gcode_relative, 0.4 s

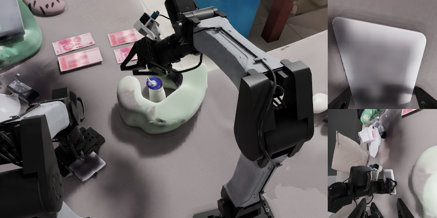R 364 -4 232, 20 81 -55, 25 -59 -77, 47. L 256 176 14, 1 1 -100, 57 -82 0, 95. Camera -111 27 721, 56 -14 -82, -24 -97 0

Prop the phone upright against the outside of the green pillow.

T1 G91 G1 X0.0 Y0.0 Z0.0 A0.0 B0.0 C0.0 S46.5
T2 G91 G1 X0.9 Y-0.1 Z2.4 A0.1 B-0.4 C0.0 S35.3
